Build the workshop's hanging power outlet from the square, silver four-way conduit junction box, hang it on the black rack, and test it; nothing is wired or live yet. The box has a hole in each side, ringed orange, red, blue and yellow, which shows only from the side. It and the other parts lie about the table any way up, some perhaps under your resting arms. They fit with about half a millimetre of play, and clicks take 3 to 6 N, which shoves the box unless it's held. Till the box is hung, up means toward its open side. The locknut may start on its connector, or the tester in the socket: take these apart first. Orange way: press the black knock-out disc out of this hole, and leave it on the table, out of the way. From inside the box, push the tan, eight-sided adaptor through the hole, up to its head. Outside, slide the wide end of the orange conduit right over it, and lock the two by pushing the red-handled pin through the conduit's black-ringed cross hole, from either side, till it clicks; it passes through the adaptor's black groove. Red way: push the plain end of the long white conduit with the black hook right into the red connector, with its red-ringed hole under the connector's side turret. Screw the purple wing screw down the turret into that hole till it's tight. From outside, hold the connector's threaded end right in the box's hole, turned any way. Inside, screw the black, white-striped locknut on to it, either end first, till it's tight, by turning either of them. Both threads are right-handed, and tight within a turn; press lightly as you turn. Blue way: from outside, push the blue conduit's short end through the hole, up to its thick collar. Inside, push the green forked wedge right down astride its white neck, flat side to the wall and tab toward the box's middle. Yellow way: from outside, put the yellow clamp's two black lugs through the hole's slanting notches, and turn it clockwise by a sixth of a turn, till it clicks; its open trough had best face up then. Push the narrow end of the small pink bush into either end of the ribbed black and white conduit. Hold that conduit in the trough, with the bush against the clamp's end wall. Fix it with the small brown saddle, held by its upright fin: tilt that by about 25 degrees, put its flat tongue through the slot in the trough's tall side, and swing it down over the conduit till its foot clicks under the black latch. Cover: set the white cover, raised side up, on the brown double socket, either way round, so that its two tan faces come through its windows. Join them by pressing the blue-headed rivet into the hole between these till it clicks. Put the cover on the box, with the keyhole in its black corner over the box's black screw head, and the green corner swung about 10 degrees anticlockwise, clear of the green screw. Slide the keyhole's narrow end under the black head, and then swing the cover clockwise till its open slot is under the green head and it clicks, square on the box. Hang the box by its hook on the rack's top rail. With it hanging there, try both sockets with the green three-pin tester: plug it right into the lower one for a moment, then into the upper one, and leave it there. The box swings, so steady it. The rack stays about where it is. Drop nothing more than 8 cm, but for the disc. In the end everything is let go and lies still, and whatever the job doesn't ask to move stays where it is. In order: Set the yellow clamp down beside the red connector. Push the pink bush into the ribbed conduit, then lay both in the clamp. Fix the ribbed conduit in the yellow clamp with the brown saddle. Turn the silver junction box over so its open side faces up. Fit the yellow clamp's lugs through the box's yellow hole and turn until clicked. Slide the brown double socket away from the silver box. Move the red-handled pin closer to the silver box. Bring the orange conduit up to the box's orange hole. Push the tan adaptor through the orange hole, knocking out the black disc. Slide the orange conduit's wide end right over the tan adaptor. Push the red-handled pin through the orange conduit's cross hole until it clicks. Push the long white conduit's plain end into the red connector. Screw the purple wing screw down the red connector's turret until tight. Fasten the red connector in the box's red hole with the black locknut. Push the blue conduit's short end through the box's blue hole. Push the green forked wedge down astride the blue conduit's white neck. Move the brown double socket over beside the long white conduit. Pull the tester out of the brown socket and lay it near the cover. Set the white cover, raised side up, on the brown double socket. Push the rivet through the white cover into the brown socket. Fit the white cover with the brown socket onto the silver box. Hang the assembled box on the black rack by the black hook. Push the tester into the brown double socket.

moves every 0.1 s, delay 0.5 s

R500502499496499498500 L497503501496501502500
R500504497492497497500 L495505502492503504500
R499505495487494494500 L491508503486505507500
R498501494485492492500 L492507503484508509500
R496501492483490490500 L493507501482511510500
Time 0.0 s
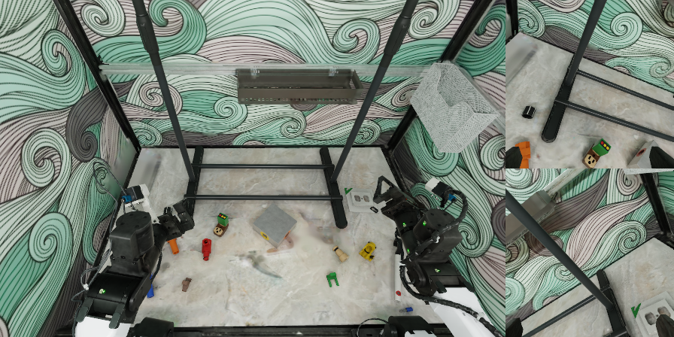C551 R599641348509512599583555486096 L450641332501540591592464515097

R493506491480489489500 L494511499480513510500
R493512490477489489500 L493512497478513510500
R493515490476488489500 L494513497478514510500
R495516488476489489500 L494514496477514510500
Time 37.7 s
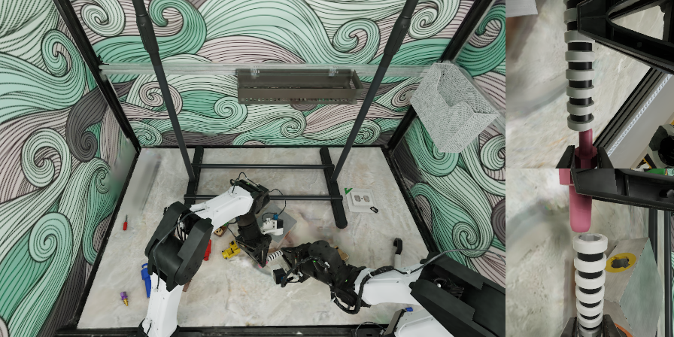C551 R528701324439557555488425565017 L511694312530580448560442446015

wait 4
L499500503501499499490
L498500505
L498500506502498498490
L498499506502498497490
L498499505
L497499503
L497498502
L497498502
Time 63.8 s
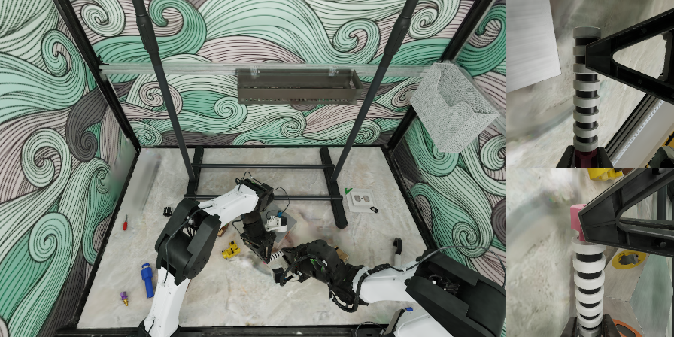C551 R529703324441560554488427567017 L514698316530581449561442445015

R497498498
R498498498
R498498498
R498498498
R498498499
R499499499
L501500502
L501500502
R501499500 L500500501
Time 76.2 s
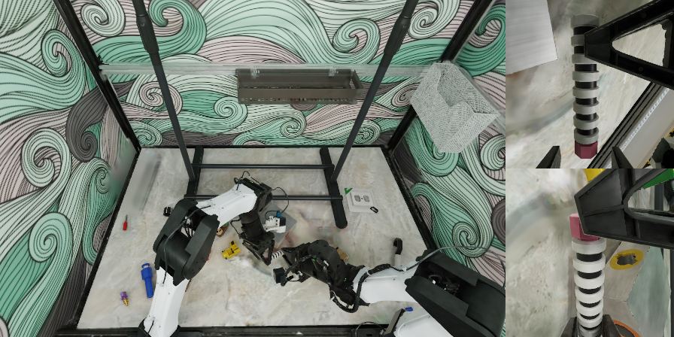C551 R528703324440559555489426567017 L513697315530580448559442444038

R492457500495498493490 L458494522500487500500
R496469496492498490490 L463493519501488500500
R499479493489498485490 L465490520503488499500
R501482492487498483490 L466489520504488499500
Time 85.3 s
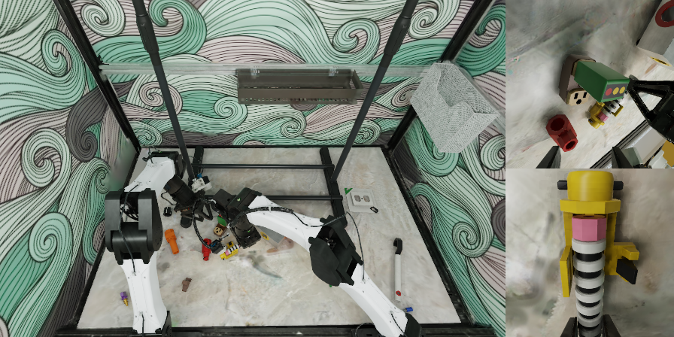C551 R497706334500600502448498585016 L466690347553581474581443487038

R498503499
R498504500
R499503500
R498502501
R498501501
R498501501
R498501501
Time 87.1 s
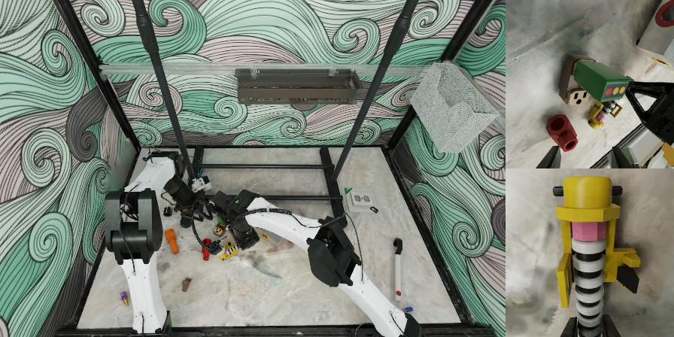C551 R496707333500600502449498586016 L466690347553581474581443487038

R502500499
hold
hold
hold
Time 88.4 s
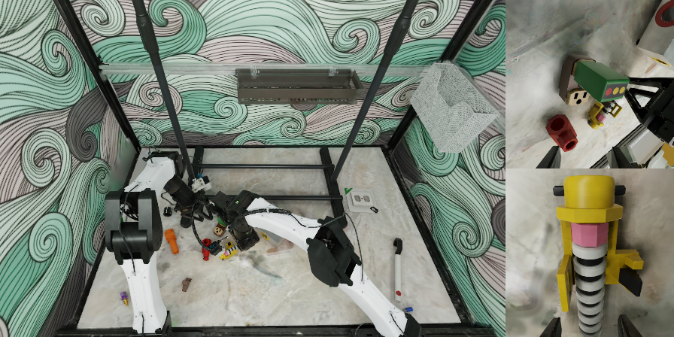C551 R496708333500600502449498586040 L466690347553581474581443487038

R503494497 L484475475507501503500
R501495499 L482472469509502504500
R498495501 L482475467508503505500
R498495501 L481481465508503506500
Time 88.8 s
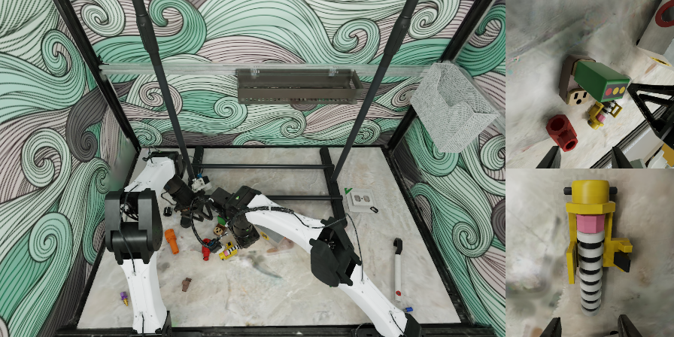C551 R496701333499600502449498586040 L466690347553581475581443487038

R497495501 L481486463507503506500
R497496501 L481489462506504507500
R498497501 L482491462507504507500
L483494460508504508500
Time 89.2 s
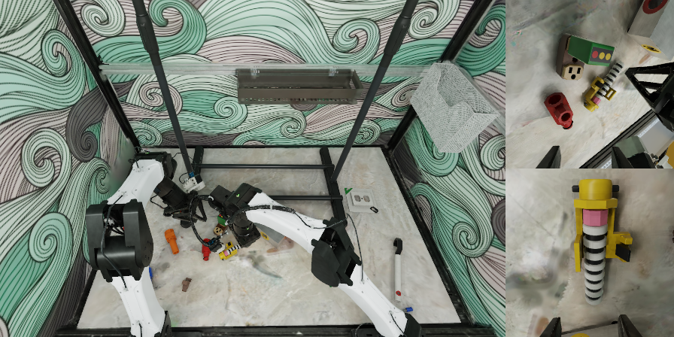C551 R497700332501600501449500586040 L462680341553583483582445484038

L484497458507504508500
L485499458507504509500
L486503458507503509500
L486507457507503509500
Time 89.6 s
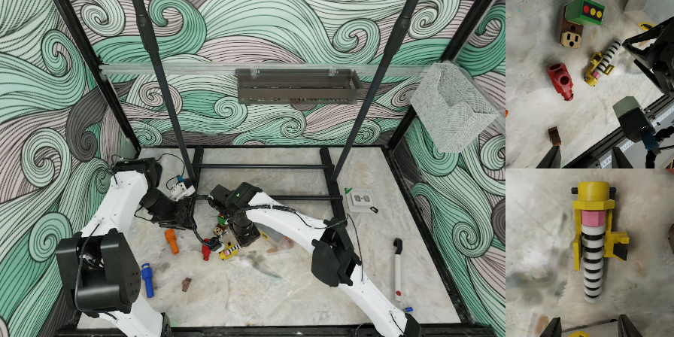C551 R496698333500600501449499586040 L457672330549587491584450480038

L487512457507503510500
L488515458507503511500
L489518460506503511500
L490530470506502513500
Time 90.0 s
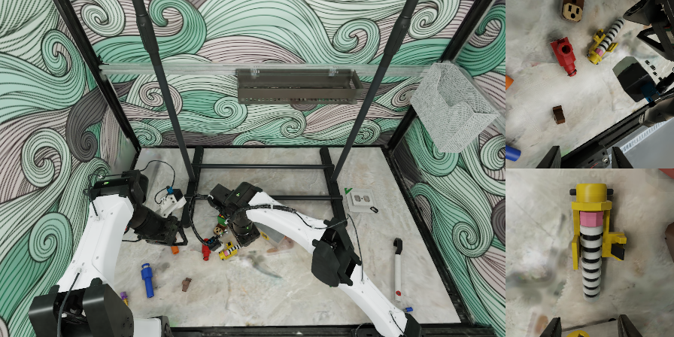C551 R496698333499600501449499586040 L454668318544590499587457475038

L491541480505501516500
L492543491504501516500
L493540507506498515500
L492535518508495514500
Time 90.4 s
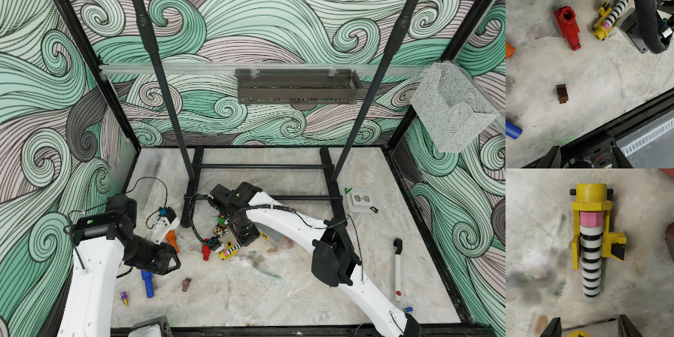C551 R496698333499600501449499586040 L451668304537592509590467472038

L493533522509493512500
L493527523509493510500
L494521523509493509500
L495517521509494508500
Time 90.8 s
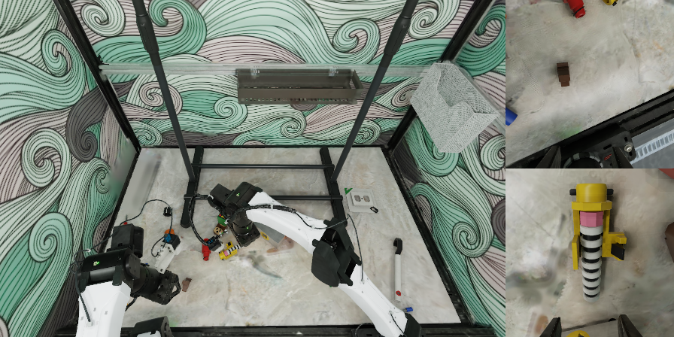C551 R496698333499600501449499586040 L451679291526596513593480468038

L496515519508494507500
L496514517508495506500
L496512516507495505500
L497512515507496505500
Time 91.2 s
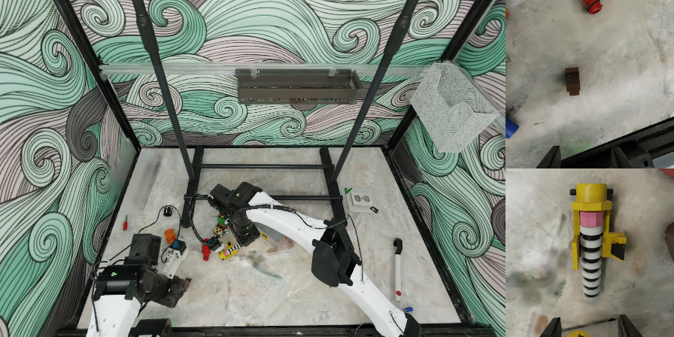C551 R496698333499600501449499586040 L451688293517597518595489470038

L497512514507496505500
L498511513506497504500
L497507512505497504500
L496505511505498503500
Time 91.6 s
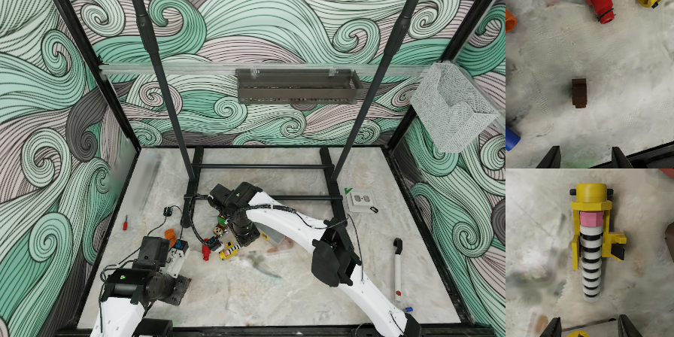C551 R496698333499600501449499586040 L452692296512597523596494473038

L496504510504499503500
L496504509503499503500
L497505508503500503500
L497504507502500503500
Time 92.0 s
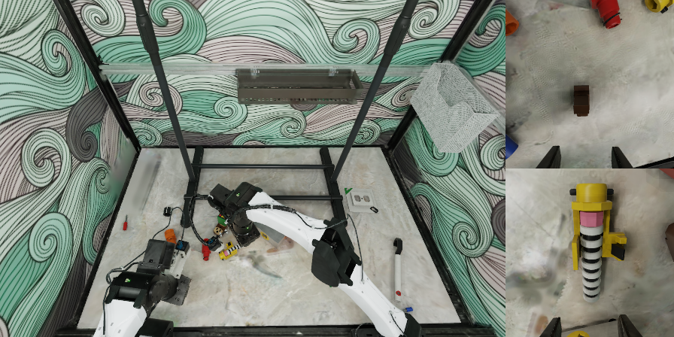C551 R496698333500600501449499586040 L452694297510596526597497475038

L498503505
L499501503
hold
hold
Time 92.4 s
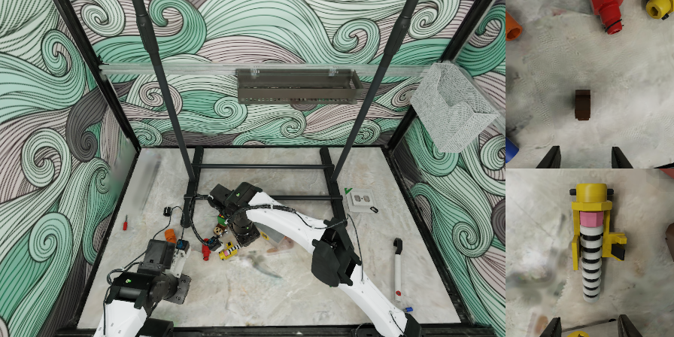C551 R496698333500600501449499586040 L452695298509596528597498476038

hold
hold
L502508501
L502516503
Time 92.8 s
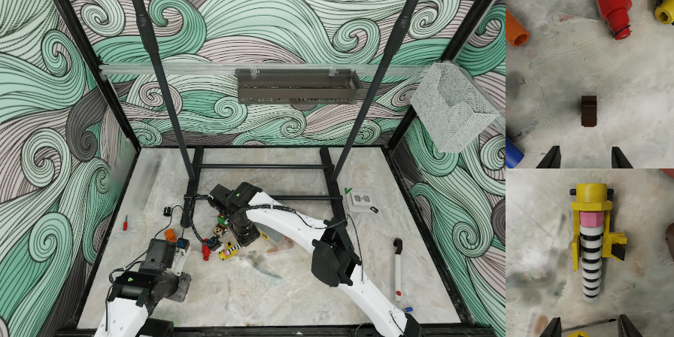C551 R496698333500600501449499586040 L451696300507595529597500476038

L502515503
L502513506501500499500
L502510509503500499500
L502510508503500499500
L502509507
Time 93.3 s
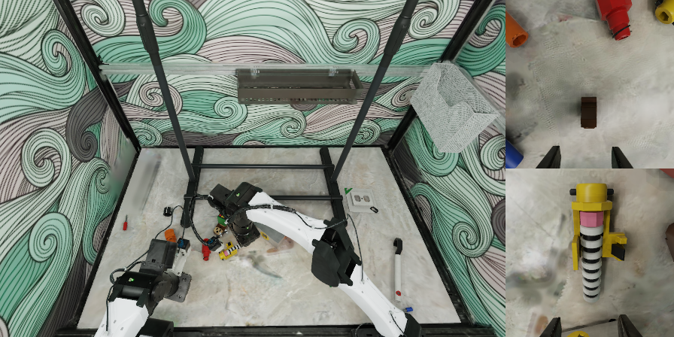C551 R496698333500600501449499586040 L451697300507595529597500475038

L502507507
L502507507
L502507506
L502507505
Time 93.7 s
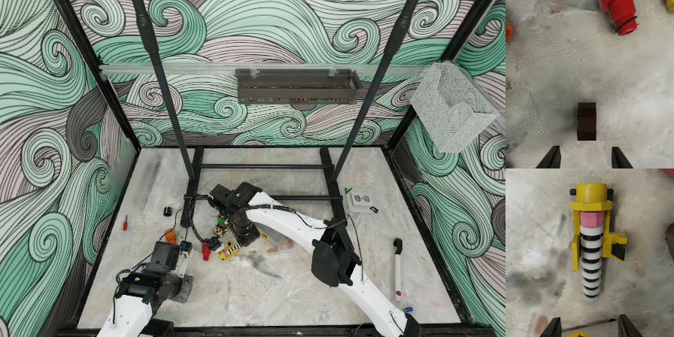C551 R496698333500600501449499586040 L451702300507596528597500475038

L502504505
L501502504
L501500503
hold
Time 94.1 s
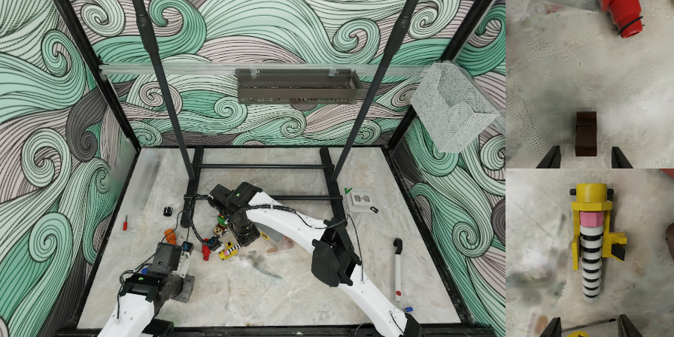C551 R496698333500600501449499586040 L452705301507595529597500475038

hold
hold
L500500500500499500462
L500500500500500500462
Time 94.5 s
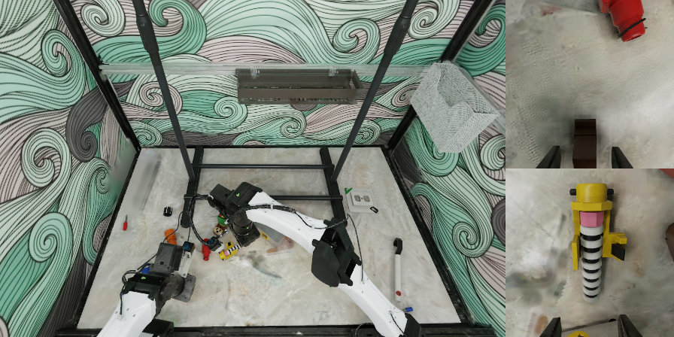C551 R496698333500600501449499586040 L452707302508595529597500475038

L500500500500500500485
L499500500500500500486
L500500500500500500486
L500500500500500500486
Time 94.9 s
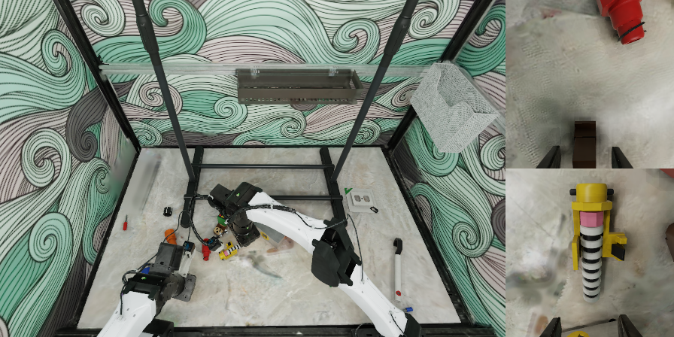C551 R496698333500600501449499586040 L452707302508595530597500475027

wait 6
R513496500501504500500 L499490500
R526492499501508501500 L499481500
R536484498503512503500 L500476499
R534469505507515507500 L500473501
R527465509509514510500 L500476499
R527469507509514509500 L504479501499497500490
R531477504507515507500 L509479505500494500490
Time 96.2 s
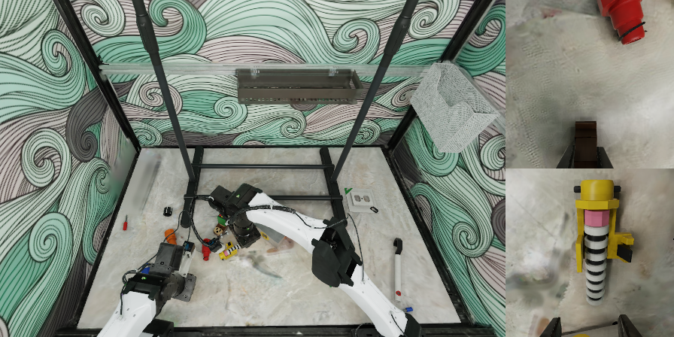C551 R499701331502600499449502586040 L452706302508595529597500475015

R533482503506515506500 L513479510502491500490
R534481503507515506500 L516478515504486500490
R534480504507515506500 L518479519504482500490
R534480503507514506500 L518478522506480499490
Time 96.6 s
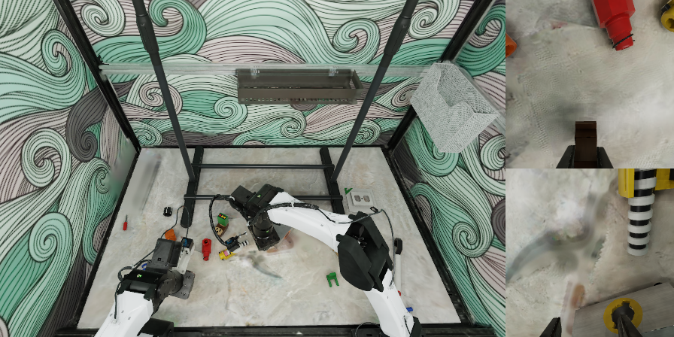C551 R513696329501600500461501592040 L452700302508595530597500476015

R535480503507515506500 L519479526507478499490
R537482502507515505500 L520482527509477499490
R536483502507515505500 L521482528510477499490
R537484502507515504500 L521485529510477499490
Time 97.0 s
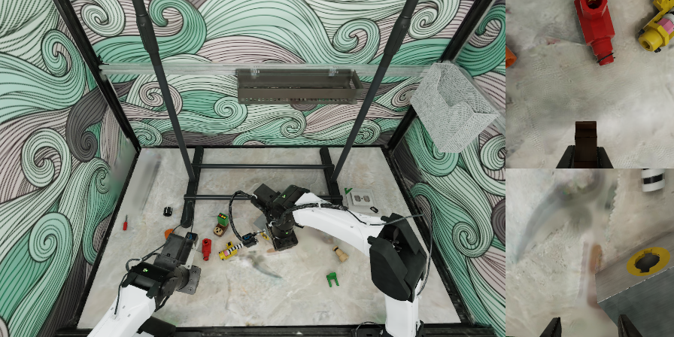C551 R526693327499600502474498597040 L458695305506595532598500480015

R538485502506515504500 L520487530510476499490
R538486501506514504500 L520488530510477499490
R539486501506514504500 L521491529511478499490
R540487500506514504500 L522494529511478499490
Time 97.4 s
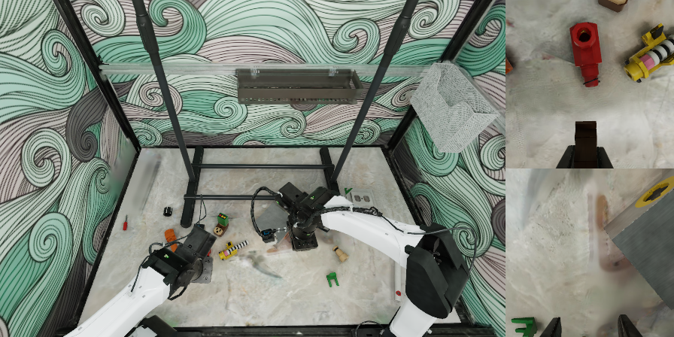C551 R539689326496600505489494599040 L465692310500594534600502495015

R538488499505514503500 L522496528511479499490
R539488499505514503500 L521499528510480499490
R539489498505513503500 L520500527510481499490
R540490496504513503500 L519501525510482500490
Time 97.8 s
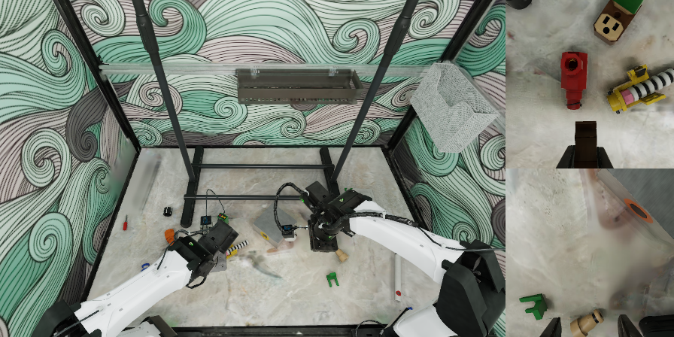C551 R552686325494599509504491600040 L472692317492592538599503514015

R540491494504512503500 L516502521509484500490
R539492493503511503500 L513503518508486500490
R538493493503510503500 L510503516507488500490
R536493494503509503500 L506500513506492501490
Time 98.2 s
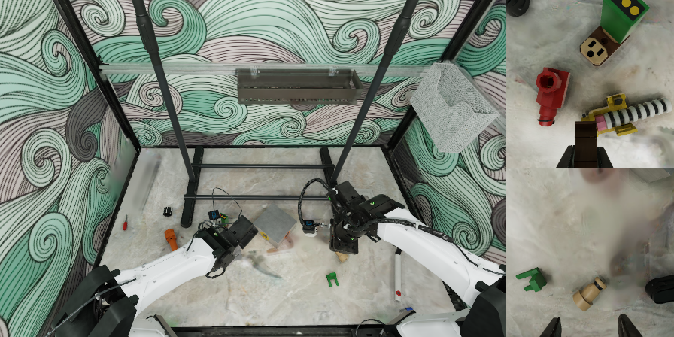C551 R566683324493599514520487597040 L479694324484590541595502531015

R531494494502507503500 L503496509505495501490
R526495495502505503500 L500495506503497501490
R520496495502504502500 L499495505502498502490
R514497496502502502500 L499495504502499502490
